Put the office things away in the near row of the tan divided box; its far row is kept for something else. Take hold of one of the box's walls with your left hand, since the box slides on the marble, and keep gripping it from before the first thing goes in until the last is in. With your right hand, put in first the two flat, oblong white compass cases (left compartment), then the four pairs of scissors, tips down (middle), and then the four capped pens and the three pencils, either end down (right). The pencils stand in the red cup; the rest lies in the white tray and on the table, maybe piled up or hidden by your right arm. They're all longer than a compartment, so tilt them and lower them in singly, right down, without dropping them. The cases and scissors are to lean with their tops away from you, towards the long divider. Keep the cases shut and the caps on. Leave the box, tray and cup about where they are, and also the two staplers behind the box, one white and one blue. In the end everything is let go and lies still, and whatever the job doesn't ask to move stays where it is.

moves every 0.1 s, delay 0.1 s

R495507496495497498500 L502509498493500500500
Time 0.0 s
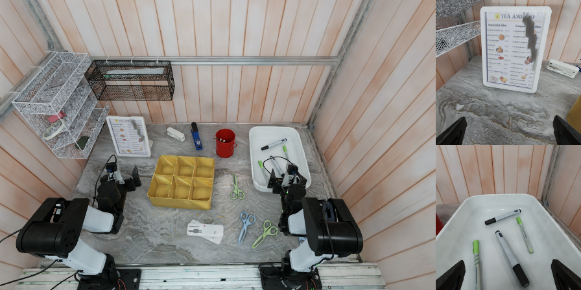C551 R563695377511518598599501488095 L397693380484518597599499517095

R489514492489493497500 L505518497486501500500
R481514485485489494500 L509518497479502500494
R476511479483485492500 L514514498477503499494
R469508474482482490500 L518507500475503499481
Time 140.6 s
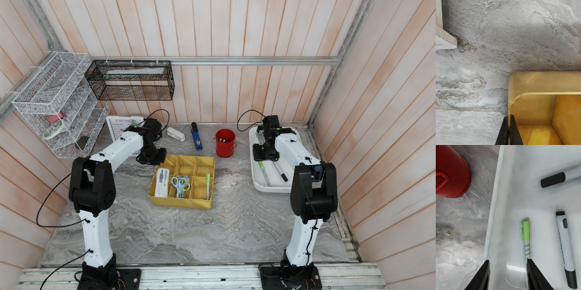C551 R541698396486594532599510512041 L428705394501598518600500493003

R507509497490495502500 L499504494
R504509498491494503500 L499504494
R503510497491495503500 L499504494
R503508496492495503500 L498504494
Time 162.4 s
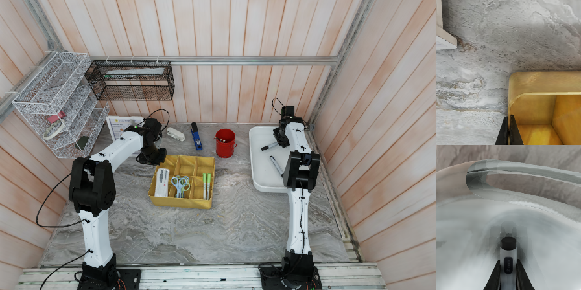C551 R575717436510591539540533414016 L428705394501598518600500493003

R501506494497500499490 L499504494
R501496492497500499490 L499504494
R499476493500498497490 L499504494
R497457494503496495490 L499504494
R489437487506491491490 L499504494
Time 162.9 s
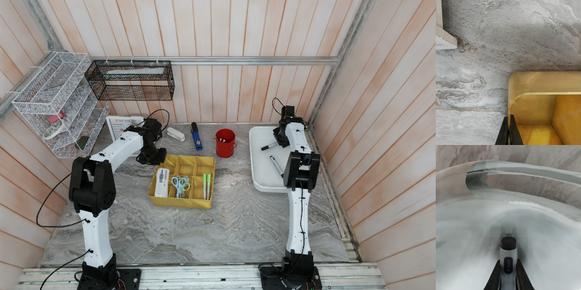C551 R575717436510592539541532414016 L428705394501598518600500493003

R484417482509488488490 L499504494
R485421488511490489490 L498504494
R476417493516489487490 L498504494
R470426487517488486490 L499504494
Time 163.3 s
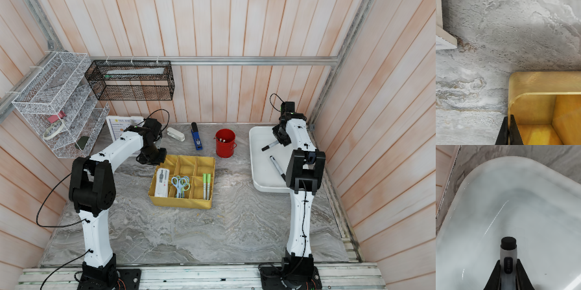C551 R571703430512590542551531419016 L428705394501598518600500493003

R461438474514487484490 L499504494
R454434473517487484490 L499504494
R457435480519488485490 L499504494
R464441483519491487490 L499504494
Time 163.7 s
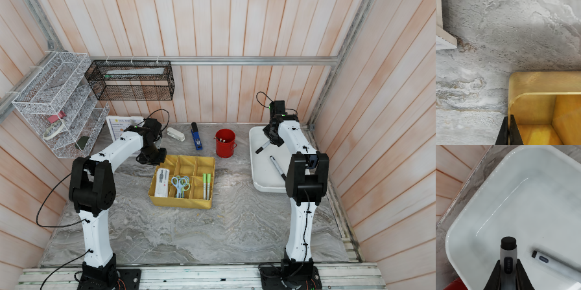C551 R557691420515585550566529430016 L428705394501598518600500493003

R472450485518493488490 L499504494
R484462490514497491490 L499504494
R482466488513497491490 L499504494
R477465486514496491490 L499504494
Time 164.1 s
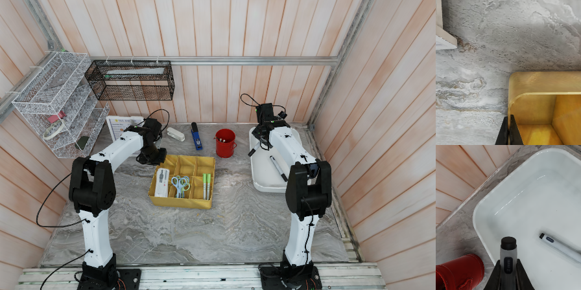C551 R546683414517578560575529441016 L428705394501598518600500493003

R471464479514495491490 L499504494
R475463484514496493490 L499504494
R476461486515496493490 L499504494
R478464484515497493490 L499504494
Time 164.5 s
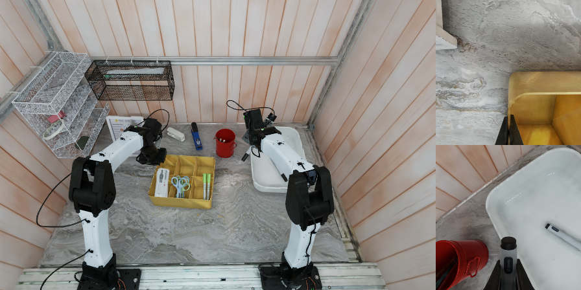C551 R536680408518574565582526448016 L428705394501598518600500493003

R473467478514496492490 L499504494
R477469483513497494490 L499504494
R477468484513497494490 L499504494
R478468483514497494490 L499504494
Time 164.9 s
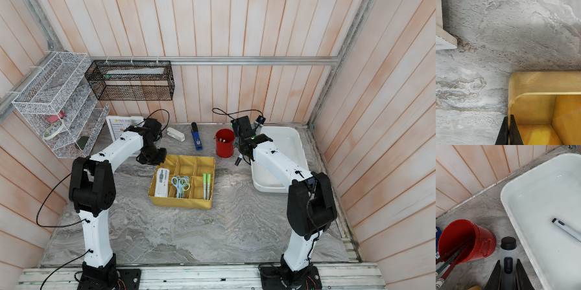C551 R526677402518568571587523456016 L428705394501598518600500493003

R473470477514496493490 L499504494
R477471481512497495490 L499504494
R478470482513497495490 L499504494
R479471482514498494490 L499504494
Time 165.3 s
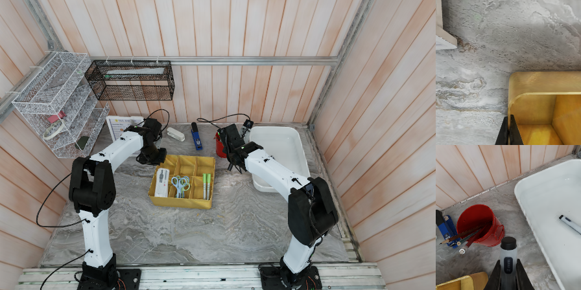C551 R516675396516563576592519465016 L428705394501598518600500493003

R473472477514496493490 L499504494
R478472481512497495490 L498504494
R479471482513498496490 L499504494
R480471482514498496490 L499504494
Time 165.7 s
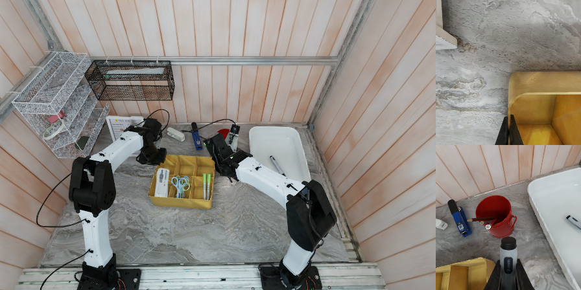C551 R505674390514557581595514473016 L428705394501598518600500493003

R474472478514497494490 L499504494
R478474481513497496490 L499504494
R478475482513498496490 L499504494
R479478482513499496490 L499504494
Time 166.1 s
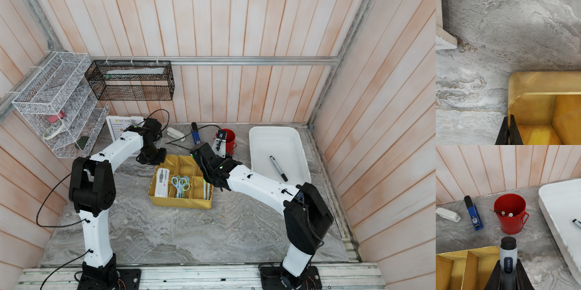C551 R496671384512550586598509481016 L428705394501598518600500493003

R474480479513498495490 L499504494
R477484482511498496490 L499504494
R481490486510499496490 L498504494
R486495489508501495490 L499504494
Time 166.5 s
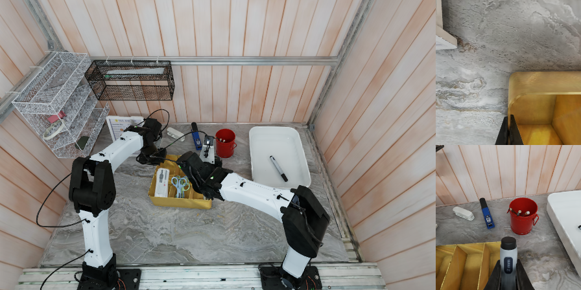C551 R486668377508542590599506488016 L428705394501598518600500493003

R487496489508501496490 L499504494
R487495489507500496490 L499504494
R490492491507500498490 L499504494
R495492494506501499490 L499504494
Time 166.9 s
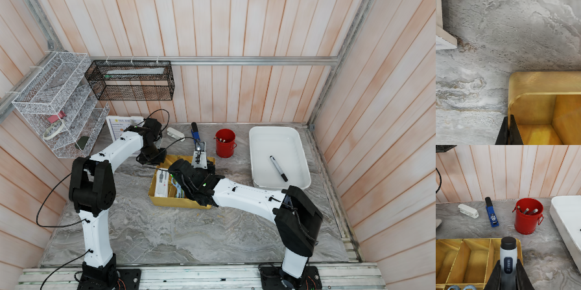C551 R481669374507538592600501492016 L428705394501598518600500493003

R497493495506502499490 L499504494
R497495495505502499490 L498504494
R495496494505501498490 L499504494
R494496493505501499490 L499504494
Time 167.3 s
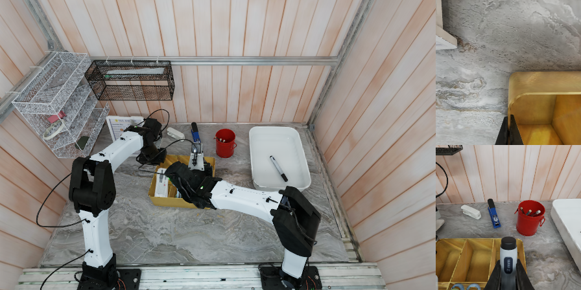C551 R478668373507536593600500493016 L428705394501598518600500493003

R494495493505501499490 L499504494
R497494495505502500490 L499504494
R500494497505502500490 L498504494
R502493498504502500490 L499504494
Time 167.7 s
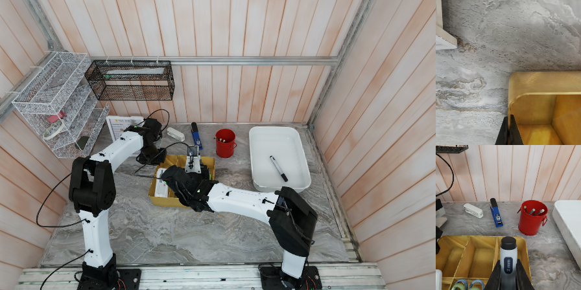C551 R476669372506535594600498494016 L428705394501598518600500493003

R502493498504502501490 L499504494
R502494498503502501490 L499504494
R502494498503502501490 L499504494
R503494498503502501490 L499504494
R503494498503502501490 L498504494
R503494498503502501490 L499504494
R502494497503502501490 L499504494
R502494497503502501490 L499504494
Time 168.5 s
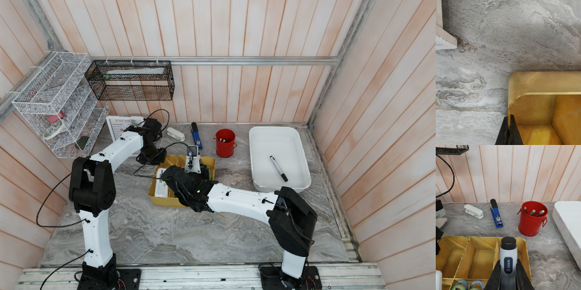C551 R476669372507534594600498494016 L428705394501598518600500493003

R502494498503502501490 L499504494
R502495498503502501490 L498504494
R502495498503502501490 L498504494
R502496498 L499504494
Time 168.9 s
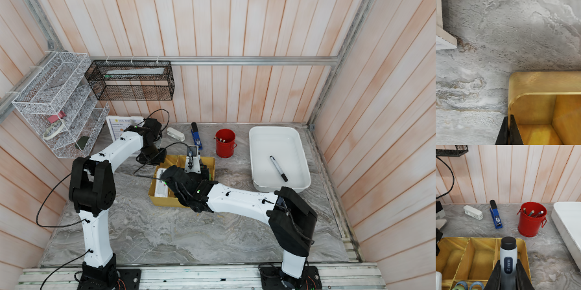C551 R476668372507533594600498493016 L428705394501598518600500493003

R502496498 L499504494
R501496498 L499504494
R501496498 L499504494
R501496498 L499504494
R501496498 L498504494
R501496498 L498504494
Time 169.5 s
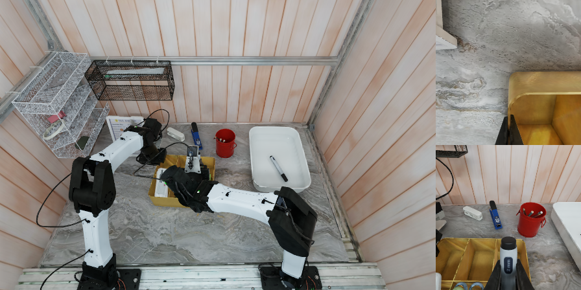C551 R476668372508532594600498493016 L428705394501598518600500493003

R501497498 L499504494
R501498498 L499504494
R501498499 L499504494
R501498500 L499504494
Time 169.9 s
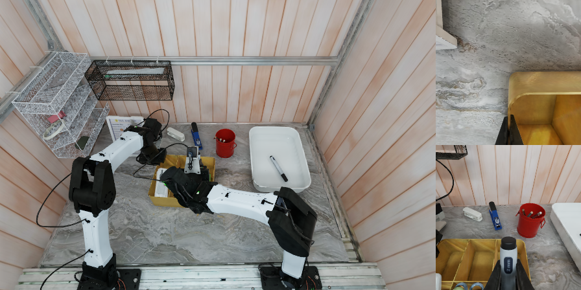C551 R476668371508531595600498492016 L428705394501598518600500493003

R501498500 L499504494
R500506499501500502490 L499504494
R499514499501500504490 L498504494
R499525497501500504490 L499504494
R498531497501500504490 L499504494
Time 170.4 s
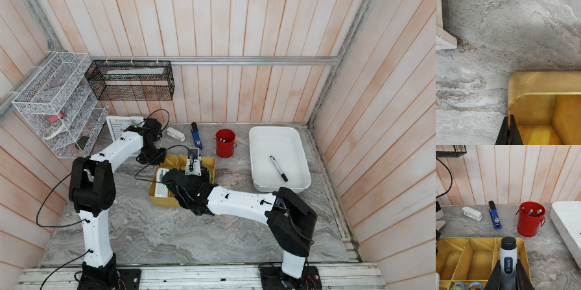C551 R477671371508531595600499492016 L428705394501598518600500493003

R497536496501500504490 L499504494
R497537497501500505490 L498504494
R498536497502501505490 L499504494
R498534497502501506490 L499504494
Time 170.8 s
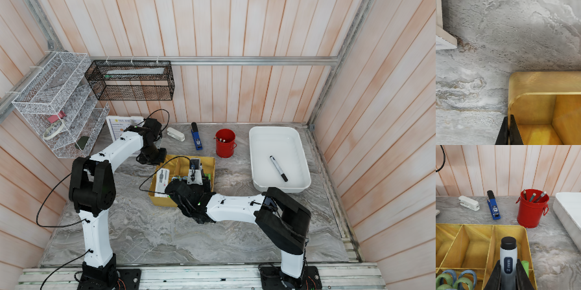C551 R477684369508531595600497493016 L428705394501598518600500493003

R498529497501501504490 L499504494
R499524497501501503490 L499504494
R499512499501501504490 L499504494
R499505500501501504490 L499504494
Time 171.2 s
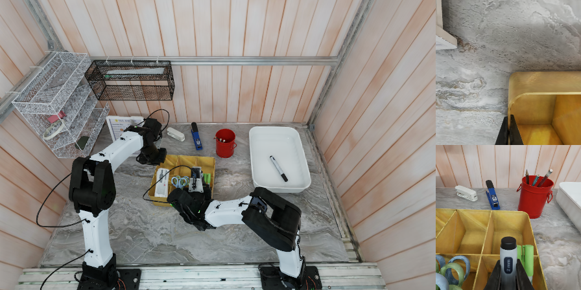C551 R478694368508532595600497493016 L428705394501598518600500493003

R499500501501501504514 L499504494
R499499501501501503513 L499504494
R500500500500501502510 L499504494
L499504494
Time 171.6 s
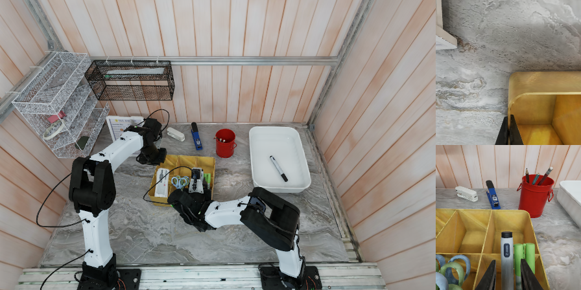C551 R477694368508531595600499492027 L428705394501598518600500493003

L499504494
L499504494
R503500490497500498500 L499504494
R506499481494500495500 L499504494
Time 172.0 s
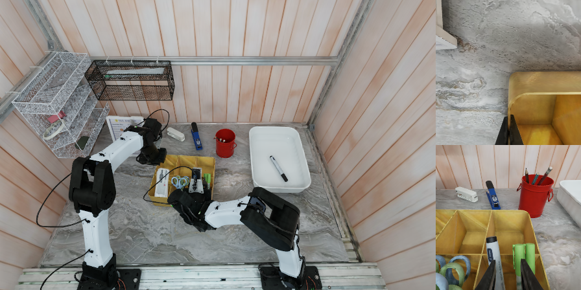C551 R477694368508531595600499492027 L428705394501598518600500493003

R508492479488495495500 L498504494
R509481483483492497500 L499504494
R521475497480490500508 L499504494
R530478507478489500508 L499504494
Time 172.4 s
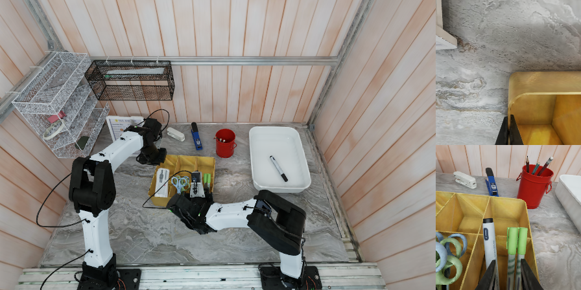C551 R479694361506540591600492497029 L428705394501598518600500493003

R531489510480491498505 L499504494
R534500511481490496505 L499504494
R533507509481488495505 L499504494
R535507509481487495500 L499504494
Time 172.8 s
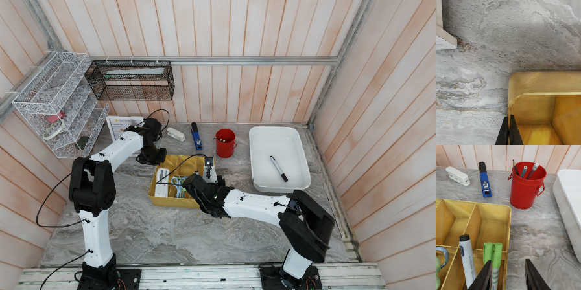C551 R490688367502554584600494502038 L428705394501598518600500493003

R525501506486489497500 L499504494
R524500507487489499500 L499504494
R525501507486488499500 L499504494
R531501511485488499500 L499504494
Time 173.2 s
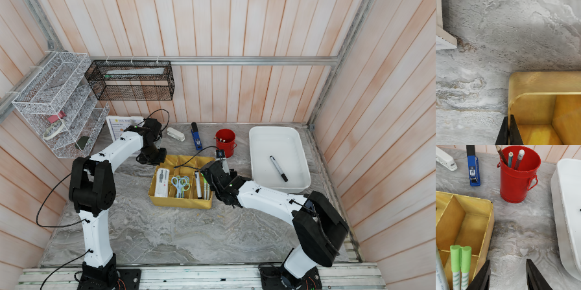C551 R501689371499566576599492508039 L428705394501598518600500493003

R525498509489491500500 L499504494
R521496509489490501506 L498504494
R519493512489489502506 L499504494
R525490518489489503500 L499504494
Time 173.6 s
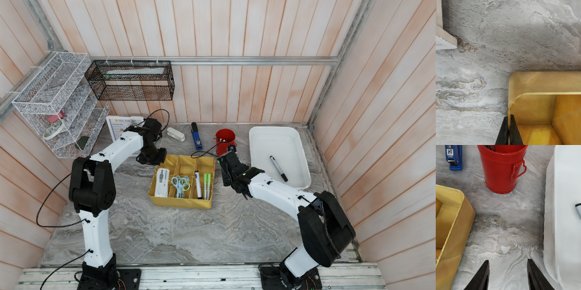C551 R512692375499575566599490512043 L428705394501598518600500493003

R521491515491491503500 L499504494
R519498512489490502500 L499504494
R519504511486489501500 L499504494
R525506515484490501500 L499504494
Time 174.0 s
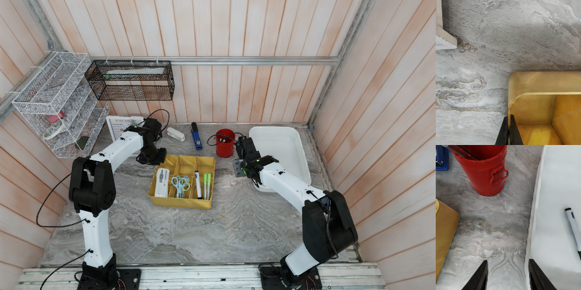C551 R522690381496581559599493516045 L428705394501598518600500493003

R521504511488492502500 L499504494
R521504510487491502500 L499504494
R522505509485491501500 L498504494
R526506515483491501500 L499504494
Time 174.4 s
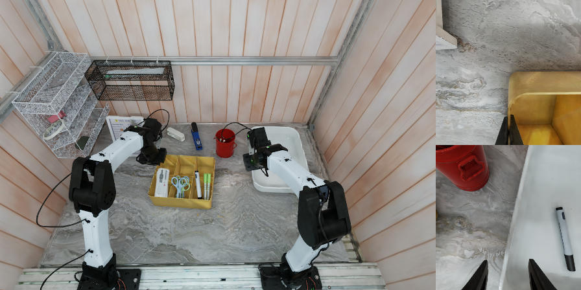C551 R532692387496587549598494519045 L428705394501598518600500493003

R521505510486493501500 L499504494
R522507506484492501500 L499504494
R524509505482492501500 L499504494
R525509510481492501500 L499504494
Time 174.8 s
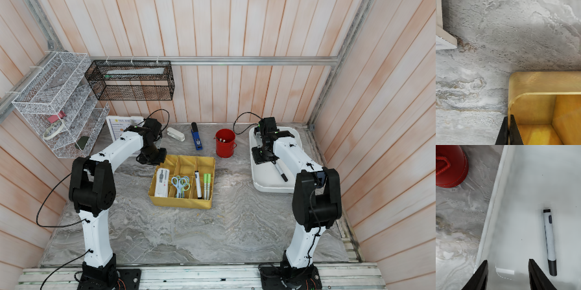C551 R542694393497593537598494521045 L428705394501598518600500493003

R529511513481493501500 L499504494
R529513511481493500500 L498504494
R524512509483493501500 L498504494
R514509500486494502500 L499504494
